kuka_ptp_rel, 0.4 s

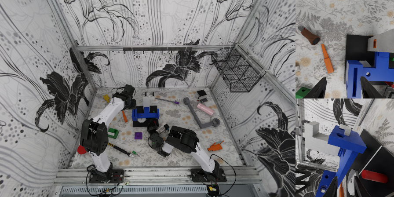R joints 61 134 49 81 55 75, 336 27 64, 99 12 -3, 1 -31 -95, 29. L joints -19 102 87 -52 -6 -22, 410 189 160, 43 -1 -90, 7 -100 4, 55. Camera -129 58 895, 64 0 -77, -1 -100 -1

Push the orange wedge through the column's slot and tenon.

R: PTP_REL {A1 0.65, A2 -8.41, A3 -2.63, A4 -12.91, A5 -1.72, A6 -9.05}
L: PTP_REL {A1 5.19, A2 9.16, A3 5.02, A4 -6.16, A5 1.64, A6 -5.51}
L: GRIP(40.2)
